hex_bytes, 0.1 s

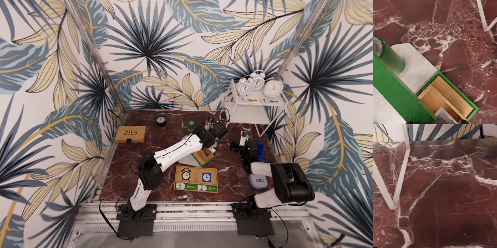R 371 795 491, 6 40 91, 100 1 -6, 91. L 132 681 434, 11 79 60, 98 0 -18, 37. Camera 887, 2 79 62, 100 -3 0

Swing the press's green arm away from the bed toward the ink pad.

8008008008008008000008077EC7F38168017EEDEE
